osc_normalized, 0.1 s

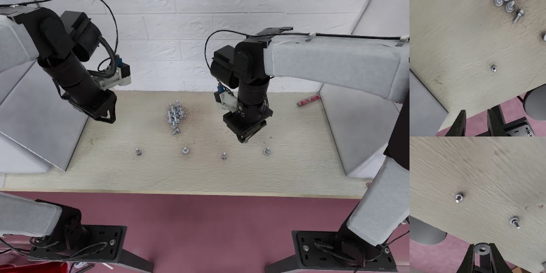R 245 -91 105, -2 -3 -100, 61 -79 1, 19. L 260 257 161, 14 -5 -99, -51 -86 -3, 26. Camera -83 -5 556, 59 3 -81, 3 -100 -2

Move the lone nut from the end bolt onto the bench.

[0.006, -0.078, 0.043, -0.002, 0.003, -0.051, 0.70, -0.007, -0.036, -0.068, 0.015, 0.041, -0.058, 0.45]
